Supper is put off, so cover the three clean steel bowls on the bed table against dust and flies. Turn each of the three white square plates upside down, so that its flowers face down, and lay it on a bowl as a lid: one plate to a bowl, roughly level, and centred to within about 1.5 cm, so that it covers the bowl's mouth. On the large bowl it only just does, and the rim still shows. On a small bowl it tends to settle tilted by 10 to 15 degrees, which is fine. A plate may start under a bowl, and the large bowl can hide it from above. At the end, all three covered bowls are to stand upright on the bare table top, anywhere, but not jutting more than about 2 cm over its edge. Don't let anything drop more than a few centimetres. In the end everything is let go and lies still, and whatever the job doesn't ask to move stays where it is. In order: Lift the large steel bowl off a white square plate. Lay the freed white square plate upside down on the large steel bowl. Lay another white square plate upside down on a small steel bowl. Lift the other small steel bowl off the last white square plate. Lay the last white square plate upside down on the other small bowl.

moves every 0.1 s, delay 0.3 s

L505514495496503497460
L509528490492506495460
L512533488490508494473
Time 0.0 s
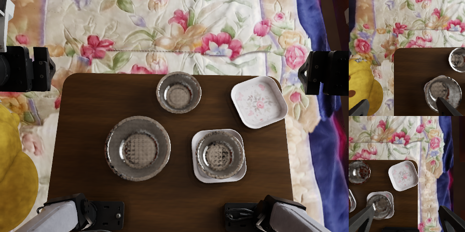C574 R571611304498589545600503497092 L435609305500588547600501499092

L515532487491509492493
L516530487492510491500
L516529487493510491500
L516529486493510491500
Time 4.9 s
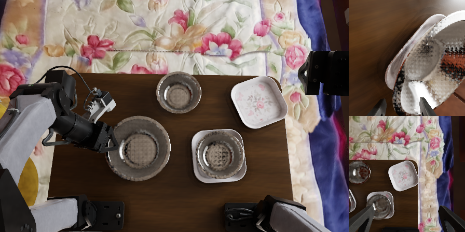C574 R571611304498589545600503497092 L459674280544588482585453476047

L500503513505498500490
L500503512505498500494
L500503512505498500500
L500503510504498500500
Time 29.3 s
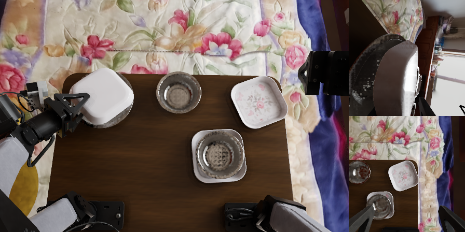C574 R571611304498589545600503497092 L444665308562546564533411532047

L500491482488504509500
L501485481494505503500
L499479476497506498500
L495472475499505497500
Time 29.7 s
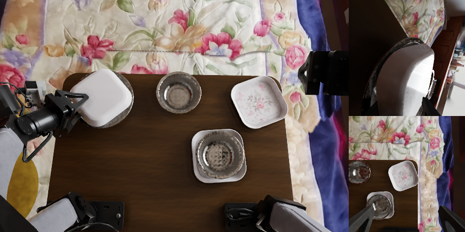C574 R571611304498589545600503497092 L441667307552564556545424546054

L495461476500505496500
L500454476500506495500
L506443479500506494500
L510436480500506493500
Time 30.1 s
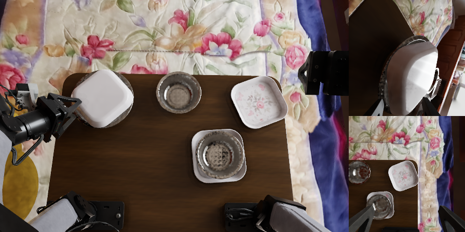C574 R571611304498589545600503497092 L438665303550569553549427549054

L515450482500505493500
L518467484499505492500
L520483485498504491500
L518486488499503491500
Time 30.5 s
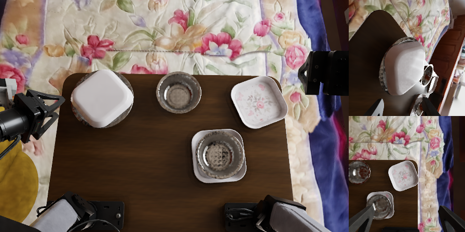C574 R571611304498589545600503497092 L432650300548570553552428547054

L515485492500502492500
L514485493501502493500
L512486494501502494500
L509489495500501496500
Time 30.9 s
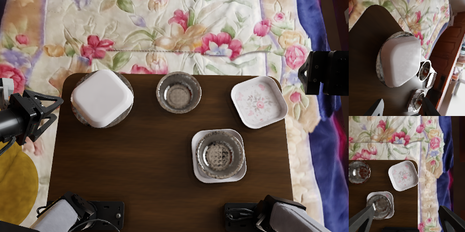C574 R571611304498589545600503497092 L433648298551570551551428547054

L506494496499501497500
L504498497
L502500498
hold
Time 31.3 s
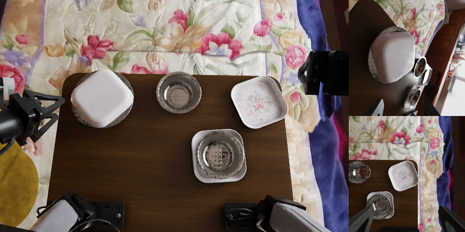C574 R571611304498589545600503497092 L436644297554567551549425545054

hold
hold
hold
hold
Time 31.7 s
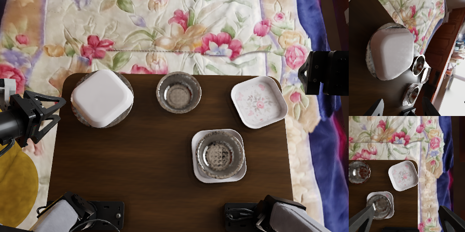C574 R571611304498589545600503497092 L437644296556566550548425546054

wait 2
R494514500497498495460 L499494502501503506500
R487527499495496491460 L498487504502505511500
R486531499494496489462 L498485504502506513500
R488530499496498486483 L500486502501507515500
R491527500498499485491 L500487500499508516500
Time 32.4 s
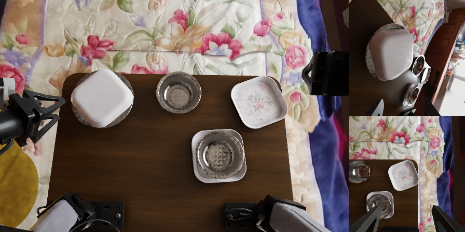C574 R569613304499590543600502499063 L436643297555567551550425545054

R491527500499500485500 L499488499499507516500
R490528501499500485500 L498487499499507517500
R490529502499501485500 L497488499499507518500
R490528502500501486500 L497488499500507518500
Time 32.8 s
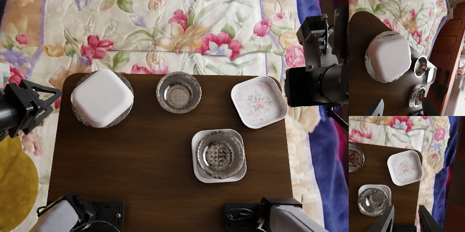C574 R562626302505594533599492508036 L436636299549572549563431537054

R489529503499501486500 L496487500500507518500
R488532505499501486500 L496487500500507519500
R488532506498501486500 L496487501500507518500
R487535506497501486500 L495487501500507519500
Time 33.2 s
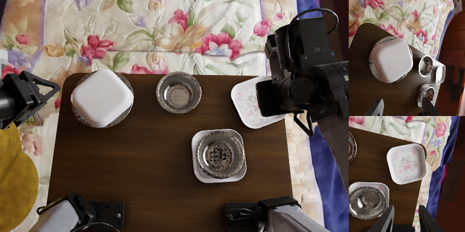C574 R556636300515595529597480515036 L436630301542578547575441530054

R487535507498501486500 L493487501500506519500
R488534507498501487500 L493488502500506518500
R489536508498501487500 L492489503500506519500
R490536509498501486500 L492489503500506519500
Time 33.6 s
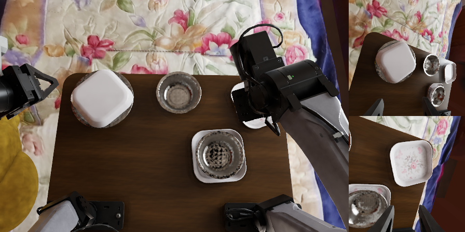C574 R549647301525594524593470520036 L437624302533582546586454522054

R491535508498500487500 L492490504499506518500
R497534508497499487500 L490491505499505518500
R503530507497499487500 L490494506499505517500
R506527507497499487500 L490496505498504515500
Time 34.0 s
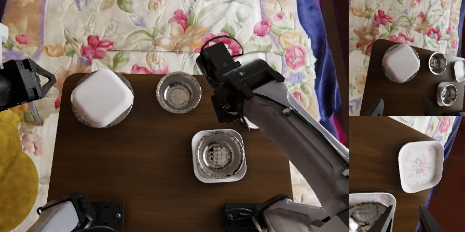C574 R543659303534592520589462524036 L437618302523585547593467513054

R506523504498498488500 L491497505498503513500
R506519503498498489500 L491498506499502512500
R507512501499499491500 L492501505499501509500
R508506500499499493500 L492500506499501510500
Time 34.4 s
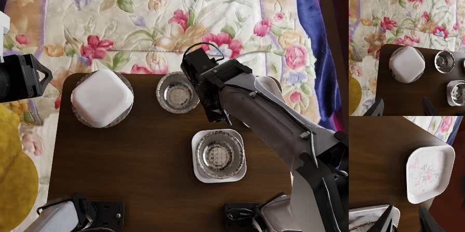C574 R541669306541590517585456528036 L437614303515587547598480507054

R508502498500500494500 L492497506499501510500
R508501497499500494500 L492495508500502511500
R508501496499500494500 L492495508500502511500
R508501496499500494500 L492496507500502511500
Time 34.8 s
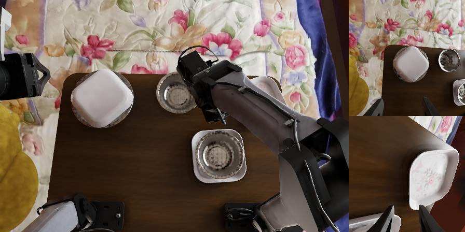C574 R541672307543588517584453529036 L436612303511588546599486504054

R507502496498500494500 L492496507500502511500
R505502496498500496500 L492499507499501509500
R504502496498500497500 L492502506499500507500
R503500496 L492504506499499506500
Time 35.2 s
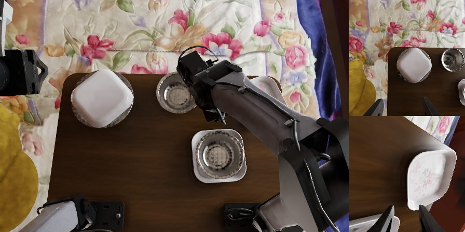C574 R542672307545587518583451528036 L437609304506588547600493499054

R502499496 L493504506499499505500
R501499496 L493504506499498504500
R501500497 L494504506499498504500
L495503506500499503500
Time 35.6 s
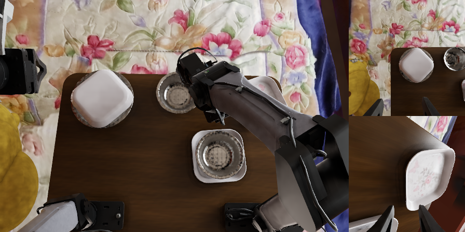C574 R543673307548586518581449529036 L436608304504588548600497498054

L496502505
L497500504
L498500504
L499500505
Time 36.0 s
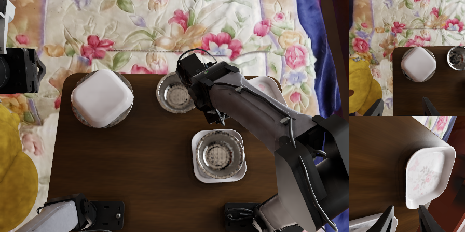C574 R543673306548586517581449529036 L435609304501589546600499498054

L499500504
L499501504
L500501502
hold
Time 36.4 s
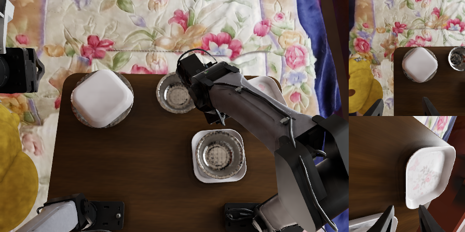C574 R543673306548586516581449529036 L435609305501589546600500498054

hold
hold
R505510503
R510521506501500501500
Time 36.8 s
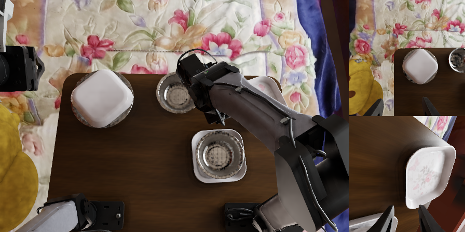C574 R543673306548586516581449529036 L435609305500588547600500498054

R511526509
R511526514504499502500
R506522517505499502500
R504518517505498502500
R502514517505498502487
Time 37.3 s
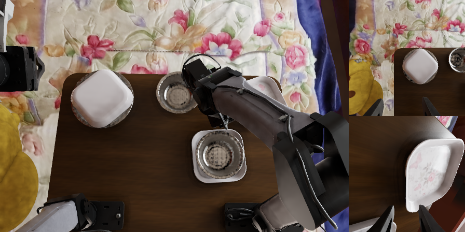C574 R547678304550586514581449530036 L435609305500588547600500498054

R502511516504498501487
R501508514504498501493
R500506512503499501500
R501504510503499500492
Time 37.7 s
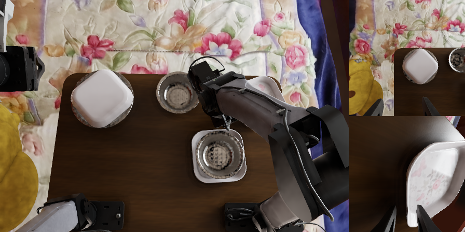C574 R549683306549586515581449529027 L435609305500588547600500498054

R500503510503499500492
R500503509502499500495
R501503509
R501503509
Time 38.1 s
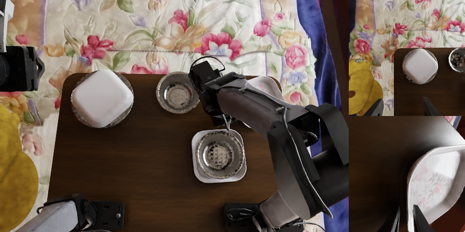C574 R549684307548586516581449529018 L435609305500588547600500498054

R500501508
R499500507503500500493
R499499505502500500493
R499499503
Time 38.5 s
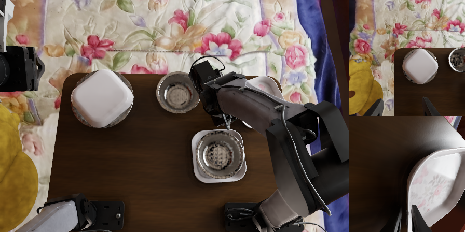C574 R549685307548586516581449530016 L435609305500588547600500498054

R499500502
hold
hold
R499499501500500501491
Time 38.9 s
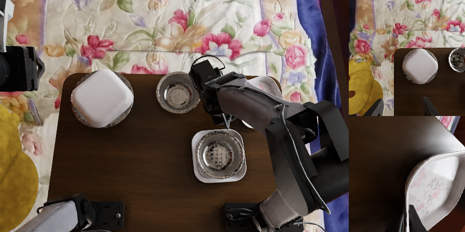C574 R549685308549586518581448529009 L435609305500588547600500498054

R499499501500500501491
R497500500
R496501499499500503500
R496501499499500503500
R494493500504502509497
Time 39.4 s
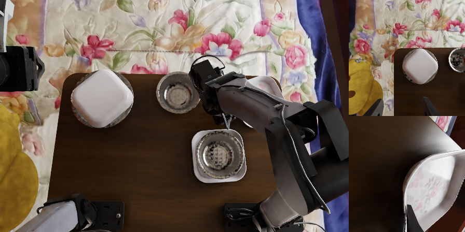C574 R550685309551584519579446528003 L435609305500588547600500498054

R492484501509503515497
R487471503513504521497
R483462502515504523497
R480456503515504523498
R482453503515505522498
R482449503514507522498
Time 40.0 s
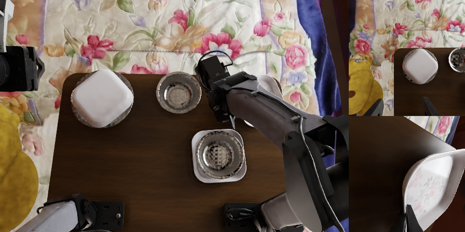C574 R548679310540589523586455523002 L435609305500588547600500498054

R481444505514507522498
R479440506514507522498
R479439506513507523498
R479440505512506524498
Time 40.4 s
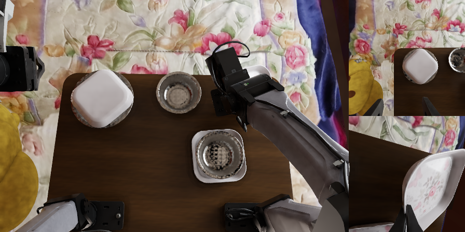C574 R542666312519591536595474515002 L435609305500588547600500498054

R479442504512506524498
R479444504512505525498
R479444504512505525498
R479445505511504526498
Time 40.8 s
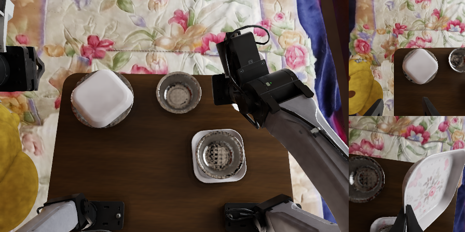C574 R534649315501589546599495509002 L435609305500588547600500498054

R478445506512504527498
R478448505512503528498
R477449506513502529498
R477448510514502530498
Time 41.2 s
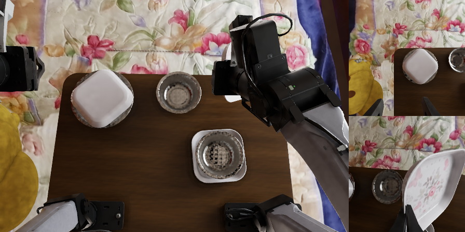C574 R528636317483583554598516506002 L435609305500588547600500498054

R477448512516501531498
R477451511516500531498
R478455510516499531498
R479465507514498531498
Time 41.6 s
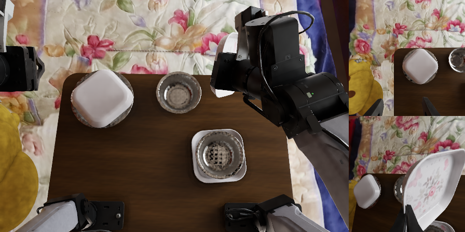C574 R524628317468576557593536505002 L435609305500588547600500498054

R480469507513497531498
R481473506513496531498
R482472506513495532498
R484474504514494532498
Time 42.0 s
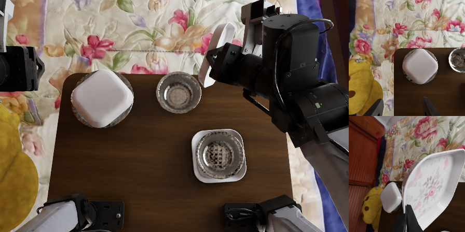C574 R518620319449559563579561507002 L435609305500588547600500498054

R485475503514493531498
R486477501514492529498
R487477500514491527498
R489480500514491525498
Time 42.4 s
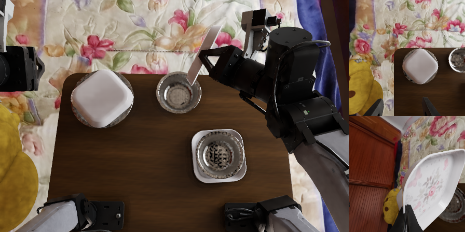C574 R515622320436545563563577509002 L435609305500588547600500498054

R491486500512491523498
R493492498510491521498
R494493496510491520498
R495493495510490518498
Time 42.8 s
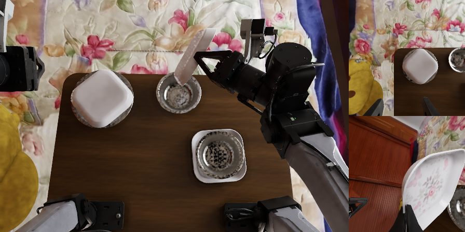C574 R512625321423524560540591514002 L435609305500588547600500498054

R495494494510490517498
R496495493509490516498
R496497491507489515498
R497498491506489513498
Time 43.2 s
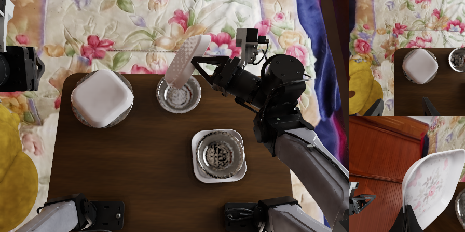C574 R511631322417512554523596514002 L435609305500588547600500498054

R497496490505489511498
R497495489504490509498
R497494489504491507498
R497495490501491505498
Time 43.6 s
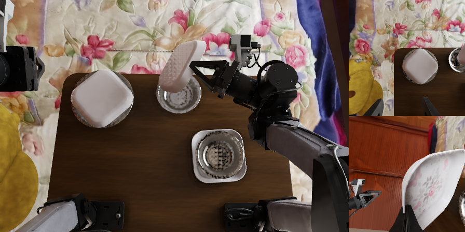C574 R510637322411503546509599512002 L435609305500588547600500498054

R496496491498491503498
R496497493496491502498
R496495496497492501498
R495495499494493500498
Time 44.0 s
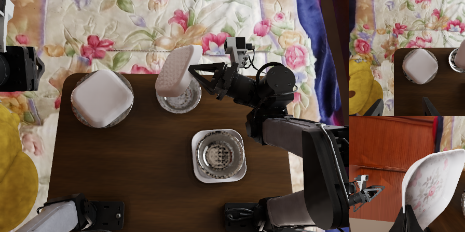C574 R509639321408499540503600509002 L435609305500588547600500498054

R494494499490493499498
R495494499492494499498
R497493497497496499498
R498490496
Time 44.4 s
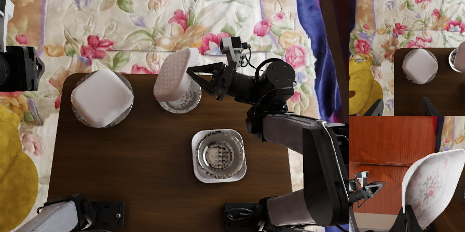C574 R508640319405500532501600505002 L435609305500588547600500498054

R498488496504499500498
R498485497506499500498
R499484498507499500498
R499486498506499500498
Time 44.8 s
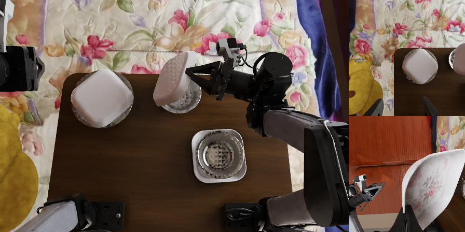C574 R507642320404504528502600492002 L435609305500588547600500498054

R499491499504499500498
R499497500
hold
hold
